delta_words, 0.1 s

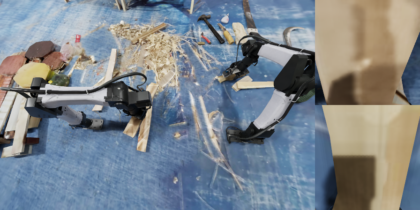R 509 698 457, 0 100 0, -32 0 95, 52. L -129 591 152, 8 100 -4, 91 -9 -40, 63. Camera 716, -4 94 33, 100 4 0

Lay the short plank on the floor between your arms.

R close 41 L right 20 down 15 near 15 tipaway 1 ccw 8 tipleft 3 close 40
